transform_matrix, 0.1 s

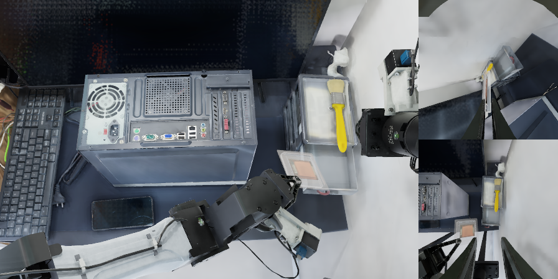R 276 -299 409, 46 0 -89, 0 -100 0, 42. L 221 -189 287, 47 -74 -48, -33 35 -87, 13. Camera 43 -28 952, 38 -1 -93, -2 -100 0
right matrix: 0.888 -0.002 0.460 0.276 -0.002 -1.000 0.000 -0.299 0.460 -0.001 -0.888 0.409; gripper: 0.042
left matrix: -0.819 -0.335 0.467 0.221 -0.568 0.353 -0.744 -0.189 0.084 -0.874 -0.479 0.287; gripper: 0.013

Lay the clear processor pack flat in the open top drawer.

right matrix: 0.887 -0.001 0.461 0.276 -0.002 -1.000 0.000 -0.299 0.461 -0.001 -0.887 0.409
left matrix: -0.829 -0.403 0.387 0.226 -0.527 0.332 -0.782 -0.229 0.187 -0.853 -0.488 0.266; gripper: 0.000
